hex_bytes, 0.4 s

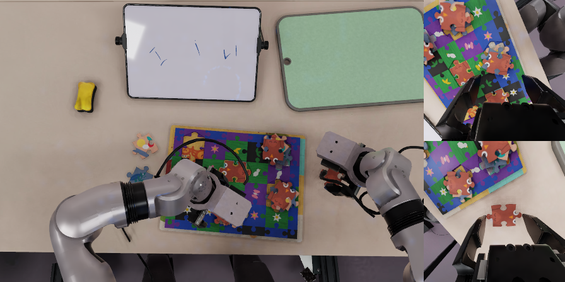R 245 813 138, -25 96 13, 51 2 86, 67. L 0 816 69, 25 95 -18, -51 -2 -86, 78. Camera 859, -1 97 24, 100 1 0

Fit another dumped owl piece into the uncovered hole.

8008008008008008004AE86C7D78687A47FD937159
